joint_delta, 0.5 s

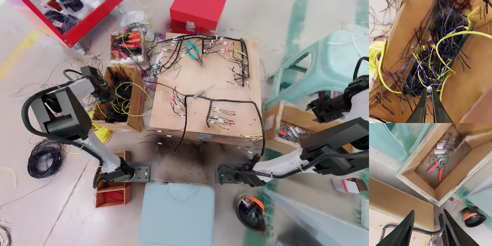R joints -47 113 98 -65 5 21, 275 -584 411, 6 -18 -98, -93 -38 1, 47. L joints 21 122 78 -32 -1 -4, 409 432 274, 22 12 -97, 43 -90 -1, 7. Camera 54 -1 1011, 28 0 -96, 1 -100 0

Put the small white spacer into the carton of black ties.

R750419376477497711496 L511599447620514546493
